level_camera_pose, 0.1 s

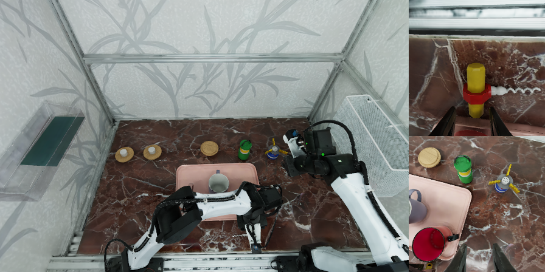R 305 657 418, -15 82 55, 96 -1 28, 28. L 182 856 253, 17 98 -6, -99 17 -3, 40. Camera 889, 0 77 64, 100 0 0
R576664354485582555596499528028 L545714313517598494401517497040

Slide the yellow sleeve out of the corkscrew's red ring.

R576664354485582555596499528027 L545717313516599494401516496040
